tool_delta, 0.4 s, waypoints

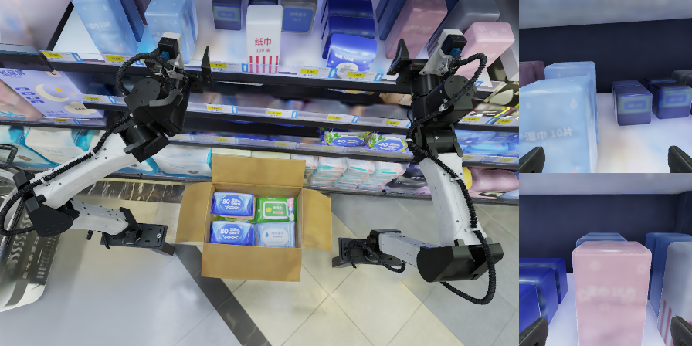R 388 473 530, 7 -18 98, 100 0 -7, 93. L -161 474 509, 12 -16 98, 99 6 -12, 93. Camera 966, 1 92 39, 100 -2 0

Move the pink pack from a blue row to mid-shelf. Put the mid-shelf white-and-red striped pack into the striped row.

R500500500500500500501 L515653503507503497501
